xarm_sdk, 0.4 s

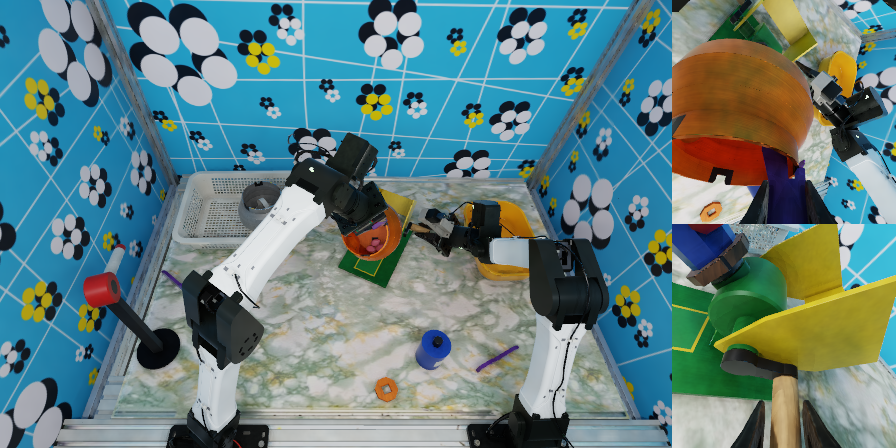R 504 -168 64, 53 73 -43, 85 -42 33, 28. L 368 -14 272, 31 -52 -79, 21 -77 59, 27. Camera -126 86 876, 62 -2 -78, -1 -100 2
right.set_servo_cartesian([504.4, -167.8, 63.7, 142.4, -57.4, 96.7])
right.set_gripper_position(263)
left.set_servo_cartesian([368.0, -13.6, 271.5, 143.2, -7.3, 20.9])
left.set_gripper_position(252)

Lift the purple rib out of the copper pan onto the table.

right.set_servo_cartesian([504.7, -168.2, 63.5, 142.5, -57.3, 96.5])
right.set_gripper_position(254)
left.set_servo_cartesian([319.1, 11.6, 322.8, 143.1, -7.5, 20.7])
left.set_gripper_position(0)
